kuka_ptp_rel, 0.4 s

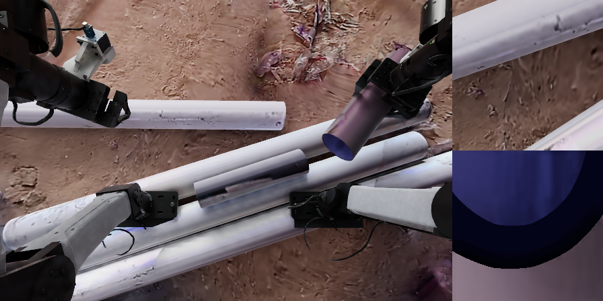R joints -15 89 71 -76 2 26, 243 -321 212, -6 -2 -100, -65 -76 5, 81. L joints 9 72 72 -84 4 28, 209 270 271, 12 -5 -99, -34 -94 0, 94. Camera 47 22 696, 17 0 -99, 0 -100 0

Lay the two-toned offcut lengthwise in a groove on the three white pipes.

R: PTP_REL {A1 -15.25, A2 -3.86, A3 -7.09, A4 4.19, A5 -1.62, A6 4.84}
R: GRIP(40.6)
L: GRIP(94.6)
